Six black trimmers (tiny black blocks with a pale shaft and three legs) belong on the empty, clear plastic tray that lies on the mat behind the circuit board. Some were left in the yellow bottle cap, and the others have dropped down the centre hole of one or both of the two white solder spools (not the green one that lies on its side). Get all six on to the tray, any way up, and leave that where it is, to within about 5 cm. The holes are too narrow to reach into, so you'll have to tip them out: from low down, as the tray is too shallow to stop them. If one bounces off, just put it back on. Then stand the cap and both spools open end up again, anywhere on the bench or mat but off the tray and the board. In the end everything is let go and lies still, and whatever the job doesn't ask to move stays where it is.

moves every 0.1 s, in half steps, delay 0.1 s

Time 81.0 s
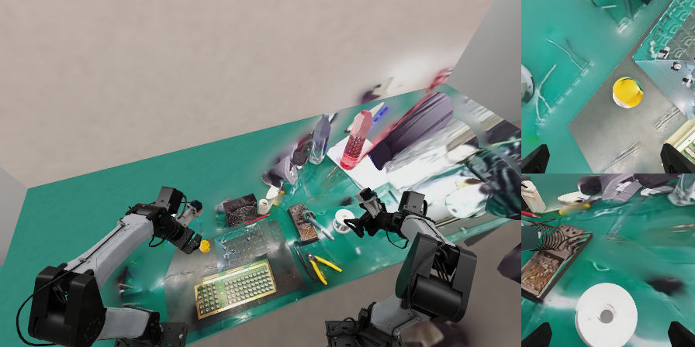C550 R577695367445559559574502568094 L434698346513597521583501445093

hold
hold
hold
hold
hold
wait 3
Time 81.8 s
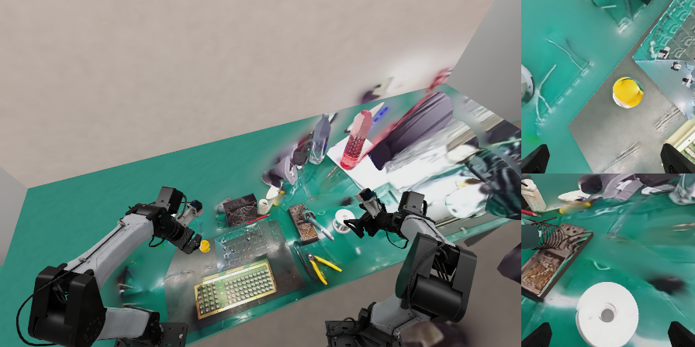C550 R577695367445559558573502568094 L434698346513597521583501445093

hold
hold
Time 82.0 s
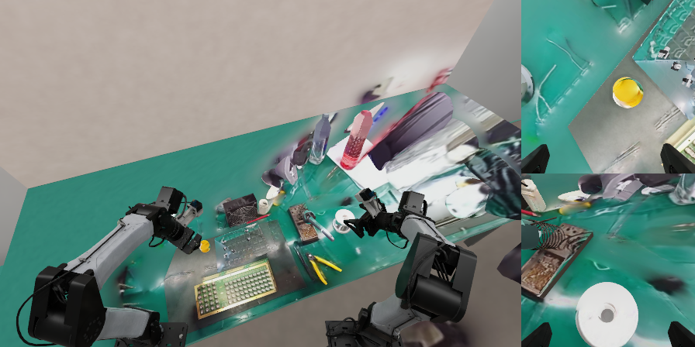C550 R577695367445559558573502568094 L434698346513597521583501445093

done
